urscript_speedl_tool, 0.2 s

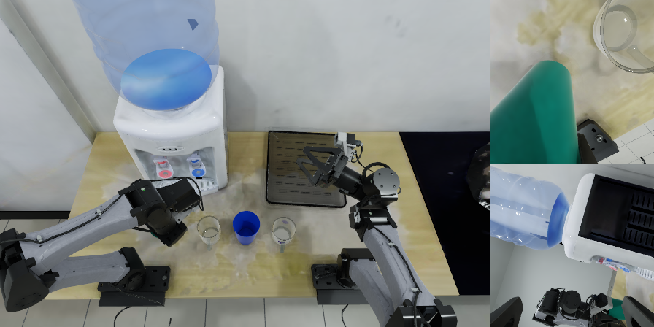R 158 605 410, -86 -14 49, 0 96 27, 91. L -196 797 275, 0 100 6, 75 4 -66, 9. Camera 916, 1 84 54, 100 -1 0

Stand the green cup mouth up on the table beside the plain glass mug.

speedl(in_tool([0.000, 0.000, 0.000, 0.00, 0.00, 0.00]), a=5) # right
rq_move(0) # right
speedl(in_tool([-0.001, 0.017, 0.049, 0.10, -0.40, 0.13]), a=5) # left
rq_move(255) # left
